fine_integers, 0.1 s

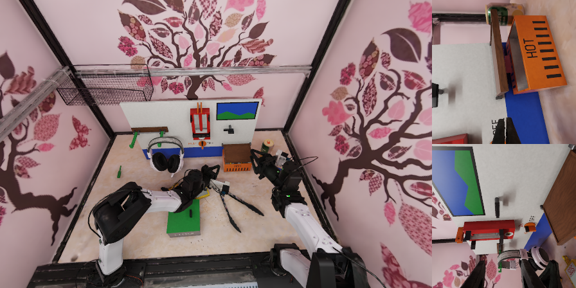R 361 -242 245, 88 46 -8, -7 -3 -100, 37. L 379 -93 125, 73 -65 -20, -15 14 -98, 0. Camera -73 -51 817, 66 -4 -75, -5 -100 1
36098,-24214,24518,-14625,8934,-8176,3669,37901,-9274,12453,-8565,19144,-15595,0

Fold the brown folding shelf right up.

36103,-24214,24525,-14614,8946,-8161,3650,38715,-10024,11642,-8588,19228,-15608,0
